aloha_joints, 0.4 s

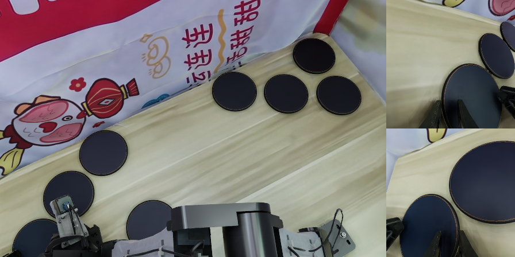R joints 66 123 67 8 29 61, 276 196 17, 68 35 -65, 7 -91 -41, 22. L joints 39 95 31 -8 47 33, 282 301 17, 63 -43 -65, -19 -89 41, 22. Camera 54 5 817, 35 -19 -92, -47 -88 0
[0.677, 1.653, 0.543, -0.140, 0.820, 0.573, 0.23, 1.152, 2.146, 1.176, 0.140, 0.501, 1.060, 0.24]

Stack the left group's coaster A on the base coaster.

[0.601, 1.515, 0.547, -0.210, 0.848, 0.477, 0.23, 1.141, 1.996, 1.130, 0.095, 0.410, 1.045, 0.23]
